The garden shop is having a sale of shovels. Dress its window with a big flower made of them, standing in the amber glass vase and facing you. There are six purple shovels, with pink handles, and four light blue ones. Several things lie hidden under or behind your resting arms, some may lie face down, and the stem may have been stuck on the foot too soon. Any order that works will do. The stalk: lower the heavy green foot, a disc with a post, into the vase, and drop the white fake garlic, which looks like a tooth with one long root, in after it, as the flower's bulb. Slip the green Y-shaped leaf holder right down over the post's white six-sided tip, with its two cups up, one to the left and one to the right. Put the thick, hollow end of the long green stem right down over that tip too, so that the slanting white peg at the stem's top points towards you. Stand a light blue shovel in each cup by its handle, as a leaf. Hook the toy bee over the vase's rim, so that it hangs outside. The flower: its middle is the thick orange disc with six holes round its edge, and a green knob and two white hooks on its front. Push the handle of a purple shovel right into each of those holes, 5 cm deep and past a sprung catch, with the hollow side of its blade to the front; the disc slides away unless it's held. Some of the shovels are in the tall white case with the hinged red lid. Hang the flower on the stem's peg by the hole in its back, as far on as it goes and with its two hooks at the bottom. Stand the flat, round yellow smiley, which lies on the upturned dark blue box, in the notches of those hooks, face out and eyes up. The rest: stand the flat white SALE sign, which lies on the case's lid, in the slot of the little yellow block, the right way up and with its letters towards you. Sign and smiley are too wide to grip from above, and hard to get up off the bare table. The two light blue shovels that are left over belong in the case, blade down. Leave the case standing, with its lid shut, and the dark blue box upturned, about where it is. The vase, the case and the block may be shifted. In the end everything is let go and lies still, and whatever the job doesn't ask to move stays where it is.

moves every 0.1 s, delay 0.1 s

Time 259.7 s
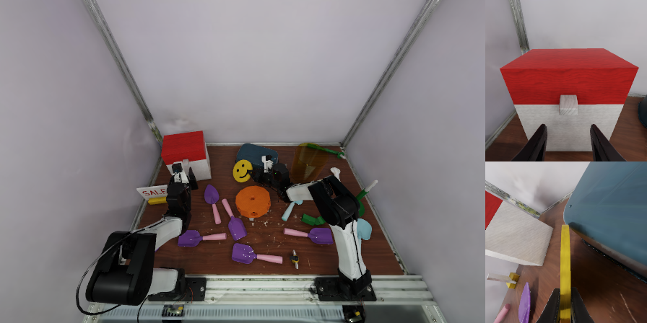C550 R509682385425533558559572535007 L433653367478507597597497522048

R507492498
R508492498
R508492498
R506492498
R502493499
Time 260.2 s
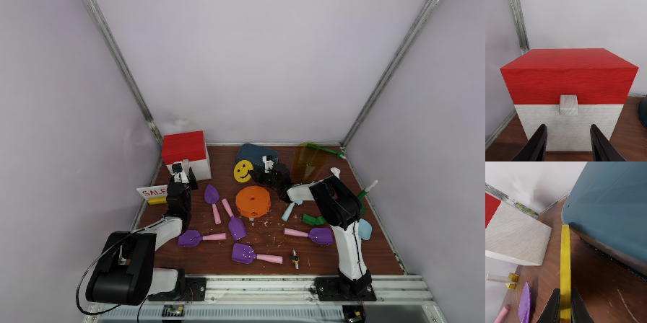C550 R510681384427535559561572533007 L433653367478507597597497522048

R500493500
R499494501
R499495501
R499496500
R499496501
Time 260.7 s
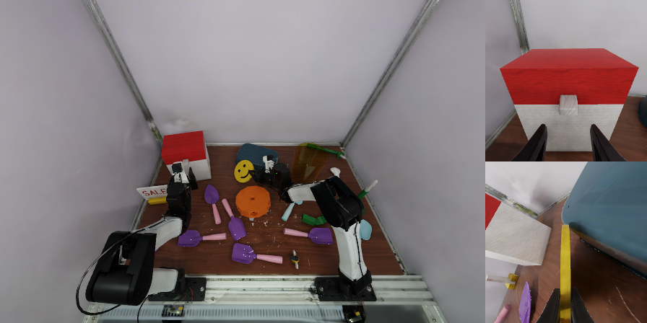C550 R510681384427535559561572533007 L433653367478507597597497522048

R499496501
R499497501
R499497501
R499497501
R499497501
R500497501
R500498500
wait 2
